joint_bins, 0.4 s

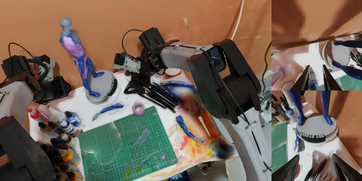R joints 16 134 98 -23 -45 -45, 486 53 57, 17 78 -60, 97 -24 -4, 83. L joints 14 114 90 -35 20 11, 492 269 114, 54 -23 -81, -11 -97 20, 33. Camera -3 5 698, 57 3 -82, -21 -96 -18

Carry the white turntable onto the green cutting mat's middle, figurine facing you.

128 128 128 127 129 129 230 128 128 127 129 127 127 89
